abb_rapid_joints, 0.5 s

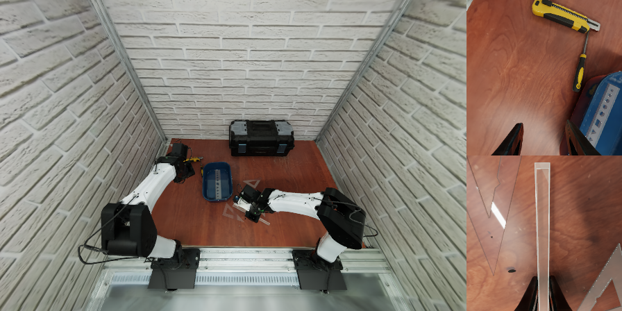R joints 54 103 57 -34 -1 -9, 194 -31 14, 7 16 -98, 89 -46 -1, 9. L joints -3 88 66 -46 -8 -31, 353 311 137, 38 12 -92, 49 -87 9, 47. Camera -48 65 799, 63 0 -78, 0 -100 1
T_ROB_R: MoveAbsJ [53.9,102.8,56.9,-33.7,-1.3,-8.5], vmax, fine, tool0;
T_ROB_R: g_MoveTo 9.1;
T_ROB_L: MoveAbsJ [-2.6,87.5,66.4,-46.0,-7.9,-31.5], vmax, fine, tool0;
T_ROB_L: g_MoveTo 46.6;

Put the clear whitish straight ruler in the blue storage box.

T_ROB_R: MoveAbsJ [53.9,102.0,57.1,-34.1,-1.2,-8.5], vmax, fine, tool0;
T_ROB_R: g_MoveTo 3.2;
T_ROB_L: g_MoveTo 47.1;
